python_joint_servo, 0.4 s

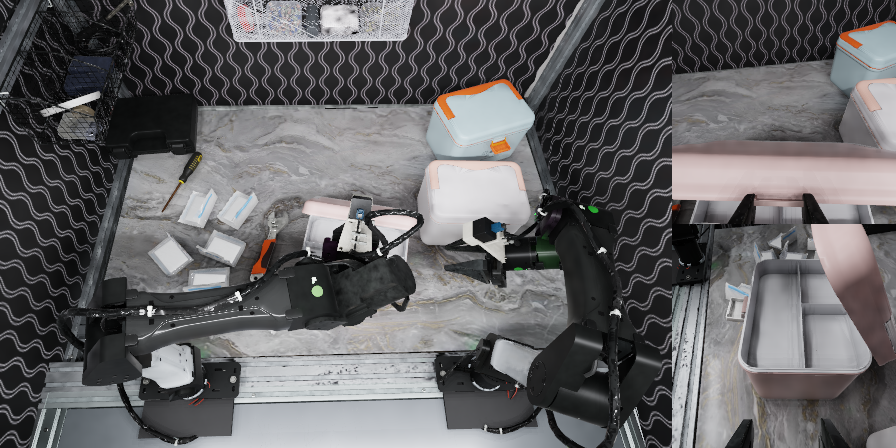R joints -19 70 55 -90 -60 -108, 181 -215 209, 16 86 -48, 98 -18 0, 39. L joints -78 89 77 -37 -58 -44, 218 -37 269, 90 -16 -40, -18 -98 -1, 31. Camera -99 17 897, 46 -2 -89, -3 -100 1
right.servo_j([-0.339, 1.222, 0.956, -1.573, -1.043, -1.888])
right.gripper.move(0.039)
left.servo_j([-1.365, 1.562, 1.350, -0.641, -1.021, -0.764])
left.gripper.move(0.031)

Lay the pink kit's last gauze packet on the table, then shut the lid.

left.servo_j([-1.478, 1.571, 1.205, -0.818, -0.895, -1.088])
left.gripper.move(0.027)
